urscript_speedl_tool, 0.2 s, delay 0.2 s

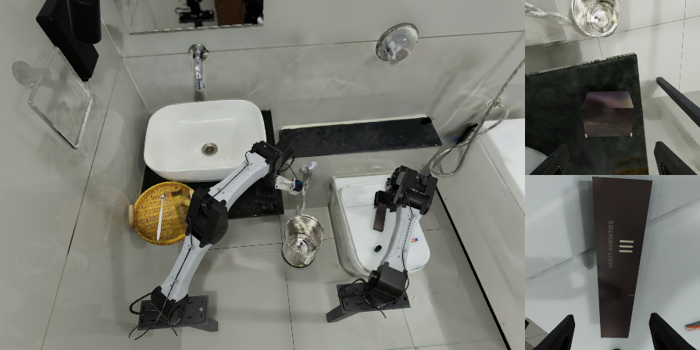R 527 1227 553, -1 100 -4, 95 0 -31, 67. L -5 909 465, -1 100 0, -8 0 -100, 75. Camera 986, -2 86 52, 100 2 0

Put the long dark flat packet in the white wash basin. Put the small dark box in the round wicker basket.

speedl(in_tool([-0.002, 0.000, 0.000, 0.00, 0.00, 0.01]), a=5) # right
rq_move(76) # right
speedl(in_tool([0.001, 0.000, 0.004, 0.00, -0.02, 0.01]), a=5) # left
rq_move(56) # left
